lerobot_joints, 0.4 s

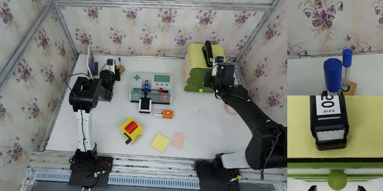R joints 7 82 60 -16 7 5, 421 -274 202, 81 -3 -59, -3 -100 1, 42. L joints -4 127 58 62 0 1, 561 259 93, 99 -8 -12, -8 -100 0, 10. Camera -157 49 885, 54 2 -84, 5 -100 1
{"right_j1.pos": 6.7, "right_j2.pos": 81.5, "right_j3.pos": 60.0, "right_j4.pos": -15.6, "right_j5.pos": 7.5, "right_j6.pos": 5.1, "right_grip.pos": 43, "left_j1.pos": -4.3, "left_j2.pos": 127.0, "left_j3.pos": 58.2, "left_j4.pos": 61.7, "left_j5.pos": 0.0, "left_j6.pos": 0.8, "left_grip.pos": 11}

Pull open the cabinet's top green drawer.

{"right_j1.pos": 6.0, "right_j2.pos": 84.1, "right_j3.pos": 60.1, "right_j4.pos": -12.2, "right_j5.pos": 6.4, "right_j6.pos": 4.5, "right_grip.pos": 44, "left_j1.pos": -4.2, "left_j2.pos": 129.6, "left_j3.pos": 58.2, "left_j4.pos": 64.1, "left_j5.pos": 0.0, "left_j6.pos": 0.9, "left_grip.pos": 0}
